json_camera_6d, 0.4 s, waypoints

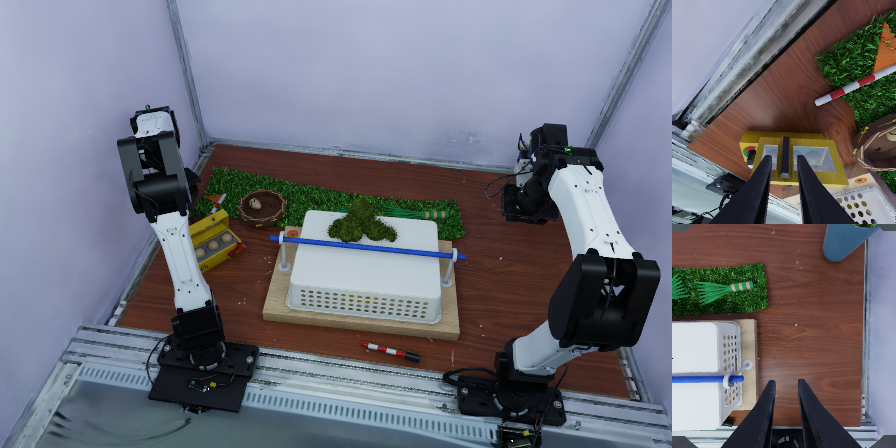R 375 -14 952, 5 34 94, 99 11 -9, 26. L -373 -34 1120, 2 75 66, 72 -47 51, 28. Camera 882, 1 -71 -71
{"right": {"position": [0.375, -0.014, 0.952], "rotation": [0.137, -0.935, 0.327, 0.989, 0.114, -0.090], "gripper": 0.026}, "left": {"position": [-0.373, -0.034, 1.120], "rotation": [-0.689, -0.472, 0.549, 0.724, -0.468, 0.506], "gripper": 0.028}}

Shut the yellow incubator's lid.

{"right": {"position": [0.375, -0.014, 0.952], "rotation": [0.138, -0.935, 0.326, 0.989, 0.115, -0.091], "gripper": 0.026}, "left": {"position": [-0.371, -0.040, 1.113], "rotation": [-0.674, -0.486, 0.557, 0.739, -0.466, 0.487], "gripper": 0.028}}
